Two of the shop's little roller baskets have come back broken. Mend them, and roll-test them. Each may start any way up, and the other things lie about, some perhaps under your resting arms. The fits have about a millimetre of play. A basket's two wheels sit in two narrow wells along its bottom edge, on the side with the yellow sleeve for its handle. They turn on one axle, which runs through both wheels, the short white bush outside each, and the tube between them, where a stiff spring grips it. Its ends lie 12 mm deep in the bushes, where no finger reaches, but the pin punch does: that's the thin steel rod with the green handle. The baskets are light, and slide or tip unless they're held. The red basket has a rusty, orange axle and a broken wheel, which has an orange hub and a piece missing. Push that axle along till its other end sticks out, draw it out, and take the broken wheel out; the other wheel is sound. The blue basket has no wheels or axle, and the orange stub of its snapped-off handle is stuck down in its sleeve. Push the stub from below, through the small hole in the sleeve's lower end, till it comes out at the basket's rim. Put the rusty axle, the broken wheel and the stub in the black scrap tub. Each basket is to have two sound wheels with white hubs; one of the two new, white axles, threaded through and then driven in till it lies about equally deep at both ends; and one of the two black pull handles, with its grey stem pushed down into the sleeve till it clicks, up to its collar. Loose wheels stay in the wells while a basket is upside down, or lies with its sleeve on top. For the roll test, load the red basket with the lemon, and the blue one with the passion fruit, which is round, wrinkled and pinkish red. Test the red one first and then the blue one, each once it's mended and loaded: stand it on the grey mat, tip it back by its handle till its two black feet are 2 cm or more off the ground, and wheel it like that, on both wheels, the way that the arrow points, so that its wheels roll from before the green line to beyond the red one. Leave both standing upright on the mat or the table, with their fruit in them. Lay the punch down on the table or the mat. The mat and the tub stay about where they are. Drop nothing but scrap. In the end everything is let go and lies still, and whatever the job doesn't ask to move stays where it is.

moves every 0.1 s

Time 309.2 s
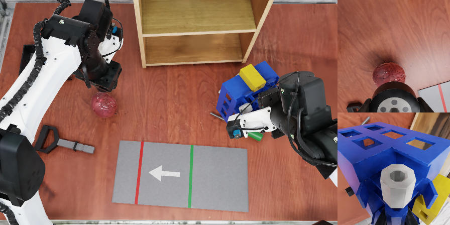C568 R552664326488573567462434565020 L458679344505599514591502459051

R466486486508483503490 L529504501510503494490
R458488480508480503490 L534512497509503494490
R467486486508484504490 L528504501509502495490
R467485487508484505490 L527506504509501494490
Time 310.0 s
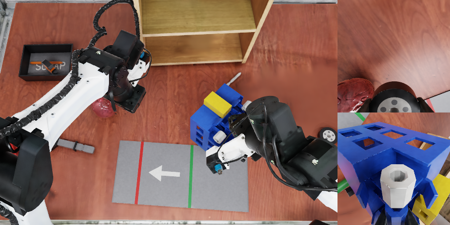C568 R535669314472575559445437554020 L471694338508599515588501452051

R462486489509483508490 L526517508508499495490
R455489483509480508490 L529527505506500496490
R463488488509483507490 L524523504505500497490
R463490489508484508490 L520522505505499497490
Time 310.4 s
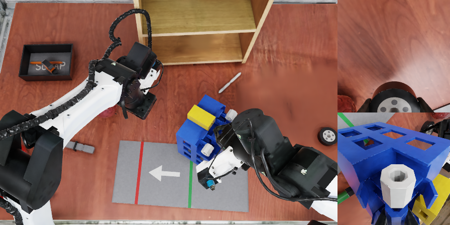C568 R527671308463575555438436545020 L478702337510598517587500450051

R463491490508484508490 L515517507505498497490
R461494488508483508490 L514516507505498497490
R463495489507484507490 L514516506505499497490
R469492493507487508490 L512513505504499497490
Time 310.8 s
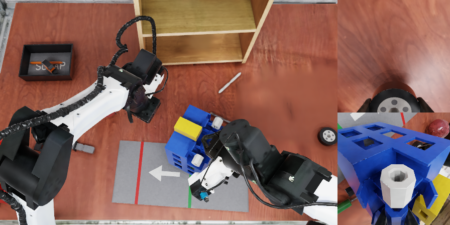C568 R520675303457575551433436537020 L481707337510598518586500450051

R471489496507489508490 L509510506504499497490
R473487497507490508490 L508508507504498497490
R474488497507490508490 L506507505504498497490
R476488497506490508490 L506507504503498498490
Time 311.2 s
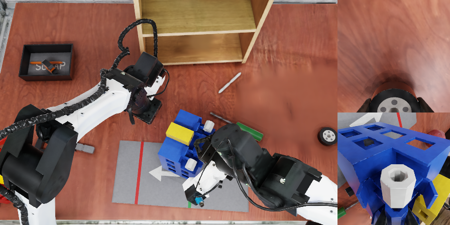C568 R516677302454574549431435533020 L481710338511598519587500450051

R478488497506491508490 L505507504503499498490
R478487496506491508490 L506507504503499498490
R478488495506491508490 L506507504504499498490
R479487496506491508490 L505506504503499498490
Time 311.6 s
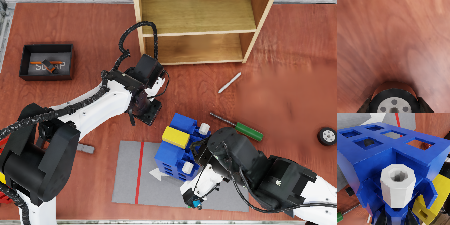C568 R514678300452574547431435531020 L482712338511598519587500450051

R481486498505492508490 L505504504503499498490
R483485500505493508490 L505502504503499498490
R484484500505494508490 L505502504503499498490
R485483500506494508490 L505502504503499498490
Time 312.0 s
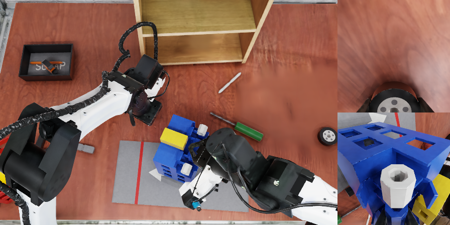C568 R513678300451574546430435530020 L482712338511598519587500450051

R485483500506494508490 L505502503503499498490
R487484501505495507490 L504501502502499498490
R490486501504496506490 L503501501
R493489501503498505490 L502501500
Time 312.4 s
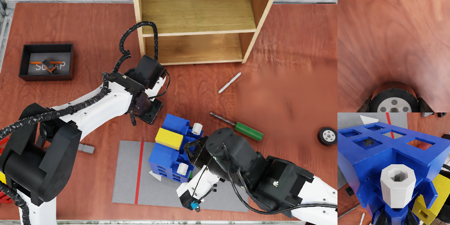C568 R510677300446570546432431525020 L483712339512597522587500451051

R496491501502499503490
R499494501
R500496500
R501498500
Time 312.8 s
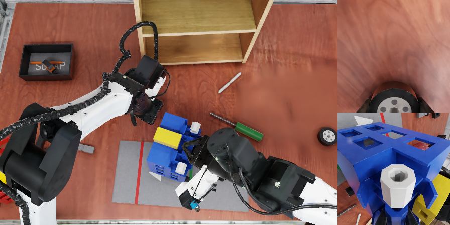C568 R509675300444569547433430523020 L483712339512597522587500451051

hold
hold
hold
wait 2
L500501499500500500523
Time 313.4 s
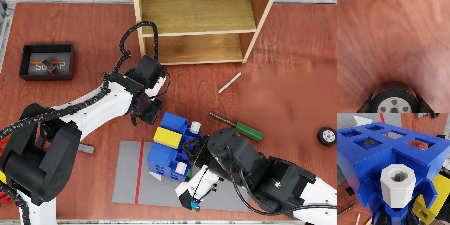C568 R509675300444568547433429523020 L483712339512597522587500451052

L500501499500500500523
L500501499500500500521
R500500500 L500500500
L500500500500500500500
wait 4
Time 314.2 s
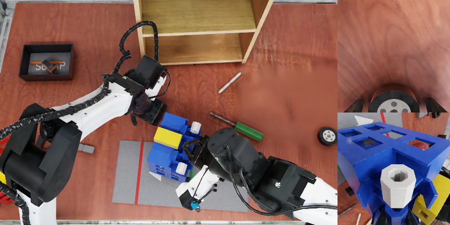C568 R509675300444569546433430523020 L483712340513596523587500451074

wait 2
R499505501
R499511501
R499516501
R500522502
R501524501500500499490 L498492498
R500522501 L497486496
